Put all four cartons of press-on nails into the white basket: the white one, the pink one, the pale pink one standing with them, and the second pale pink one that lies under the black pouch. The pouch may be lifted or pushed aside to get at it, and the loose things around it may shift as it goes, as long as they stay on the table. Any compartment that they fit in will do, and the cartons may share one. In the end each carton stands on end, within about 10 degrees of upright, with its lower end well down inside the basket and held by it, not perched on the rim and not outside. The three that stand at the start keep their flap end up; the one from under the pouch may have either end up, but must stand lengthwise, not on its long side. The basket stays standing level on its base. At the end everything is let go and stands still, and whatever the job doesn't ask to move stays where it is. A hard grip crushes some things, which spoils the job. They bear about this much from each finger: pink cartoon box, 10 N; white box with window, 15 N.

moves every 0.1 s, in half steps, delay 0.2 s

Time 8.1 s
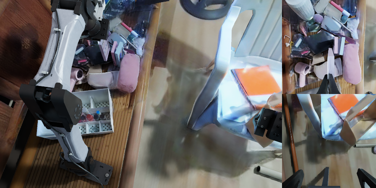C567 R588633285514589543594501466092 L461648372505593538599501483002

L491502489
L491500491
L493500493
L493500493
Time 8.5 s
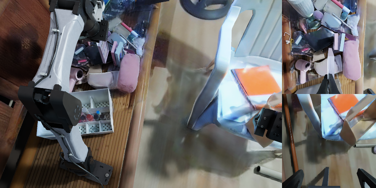C567 R588633285514589543594501466092 L461648370505593535598501483002

L493498493
L493498493
L493500493
L493498495
L493498495
L493498495
L493498495
L493498495
L493498495
L498498496
hold
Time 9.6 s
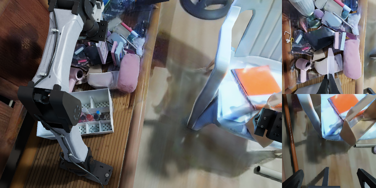C567 R588633285514589543594501466092 L460648369505594535599501483002

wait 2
L499492476504514502500
L499488454506528503500
L497482436509540507500
L497474438515548506500
